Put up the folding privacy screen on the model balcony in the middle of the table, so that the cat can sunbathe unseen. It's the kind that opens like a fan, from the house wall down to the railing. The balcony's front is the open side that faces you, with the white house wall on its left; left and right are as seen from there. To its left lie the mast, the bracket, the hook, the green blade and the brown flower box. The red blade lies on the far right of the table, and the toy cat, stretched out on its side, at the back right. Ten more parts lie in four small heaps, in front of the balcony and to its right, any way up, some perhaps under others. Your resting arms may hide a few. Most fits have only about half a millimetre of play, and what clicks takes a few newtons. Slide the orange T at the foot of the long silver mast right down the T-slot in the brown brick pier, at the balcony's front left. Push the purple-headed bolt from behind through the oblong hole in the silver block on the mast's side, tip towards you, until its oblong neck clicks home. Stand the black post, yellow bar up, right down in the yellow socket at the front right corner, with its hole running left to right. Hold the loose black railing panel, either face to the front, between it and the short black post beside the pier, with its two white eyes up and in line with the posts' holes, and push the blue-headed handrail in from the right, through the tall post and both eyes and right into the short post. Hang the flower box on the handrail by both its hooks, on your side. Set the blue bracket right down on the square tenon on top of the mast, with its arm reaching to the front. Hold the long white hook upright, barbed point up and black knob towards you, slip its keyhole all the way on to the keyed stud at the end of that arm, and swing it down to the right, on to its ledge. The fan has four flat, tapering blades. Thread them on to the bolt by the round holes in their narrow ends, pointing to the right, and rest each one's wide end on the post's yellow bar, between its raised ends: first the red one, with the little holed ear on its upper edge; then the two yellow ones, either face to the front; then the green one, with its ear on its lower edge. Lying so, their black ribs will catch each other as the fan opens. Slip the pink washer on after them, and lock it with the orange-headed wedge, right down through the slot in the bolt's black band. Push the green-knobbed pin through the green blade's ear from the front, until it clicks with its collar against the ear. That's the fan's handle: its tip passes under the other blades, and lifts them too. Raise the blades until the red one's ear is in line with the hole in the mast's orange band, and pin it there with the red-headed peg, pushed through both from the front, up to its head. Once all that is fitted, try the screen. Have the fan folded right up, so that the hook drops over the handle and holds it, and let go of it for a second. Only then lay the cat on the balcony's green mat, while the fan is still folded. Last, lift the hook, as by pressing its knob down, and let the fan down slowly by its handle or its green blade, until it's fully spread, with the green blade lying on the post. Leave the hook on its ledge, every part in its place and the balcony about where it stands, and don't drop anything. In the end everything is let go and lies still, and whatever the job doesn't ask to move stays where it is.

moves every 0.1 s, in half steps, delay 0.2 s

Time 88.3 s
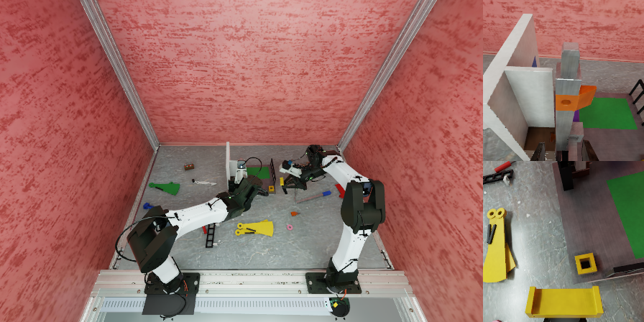C550 R546691372425566498510514598018 L500673373496537593600500504028

R434458527525480556490
R450468518520484544490
R467482511514490533490
R479490503509492524490
R486496501505494518490
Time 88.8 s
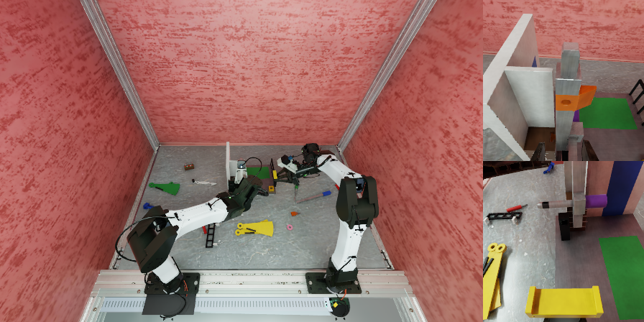C550 R537686377411545497499505600018 L500673373496537593600500504028

R489500501504496517490
R492502501502496515490
R493502502501498514490
R493502502502498513490
R492498501502498513490
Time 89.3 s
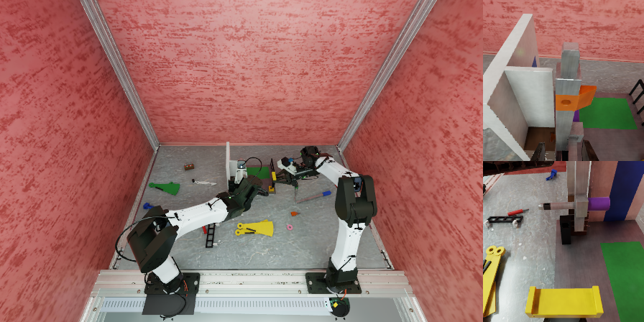C550 R536688377409540496497504600018 L500673373496537593600500504028

R493492502502498513490
R493486502502498513490
R493486502501498511490
R493486502502498510490
R494486500502498510490
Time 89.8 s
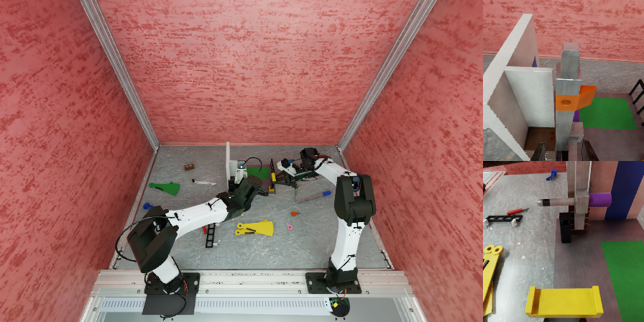C550 R535690377408539496497504600018 L500673373496537593600500504028

R494486500501498508490
R496490502500498506490
R497494500
R499494502
R500494503
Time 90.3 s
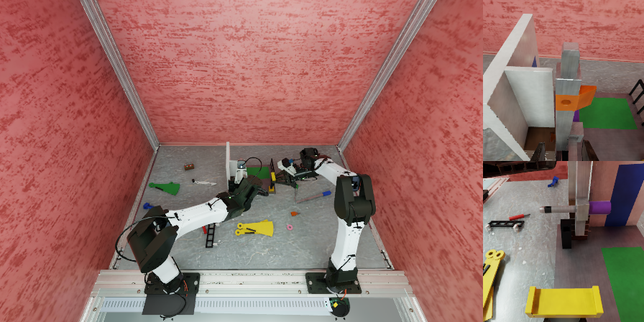C550 R535689377407535495496504600018 L500673373496537593600500504028

R500494503
R500494503
hold
hold
hold
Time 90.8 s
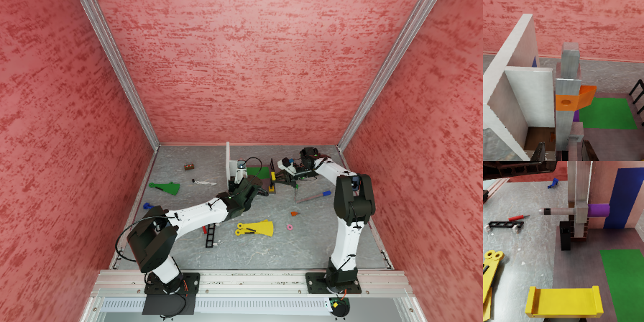C550 R535688378406535495495502600018 L500673373496537593600500504028

hold
hold
hold
hold
hold
